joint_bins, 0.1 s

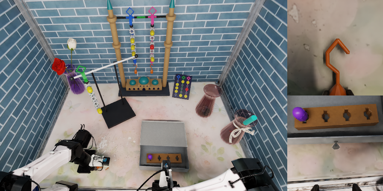R joints 101 83 52 -69 32 108, 52 -104 105, 56 -5 -83, -7 -100 1, 38. L joints -11 69 26 -46 14 82, 143 236 18, -2 -24 -97, -100 7 1, 20. Camera -89 -39 847, 65 3 -76, 1 -100 -3

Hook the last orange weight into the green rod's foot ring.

128 128 128 128 128 128 106 128 128 128 128 128 128 23
